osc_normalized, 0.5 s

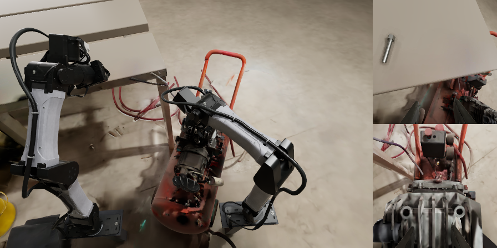R 320 -131 678, 49 -14 -86, -33 -94 -4, 40. L 417 216 855, 72 -20 -67, 4 -95 32, 38. Camera -150 -43 1363, 56 -4 -83, -6 -100 0

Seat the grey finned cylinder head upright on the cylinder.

[0.001, 0.002, -0.027, -0.013, 0.018, -0.003, 1.00, 0.173, 0.128, -0.057, 0.202, -0.058, 0.000, 0.35]
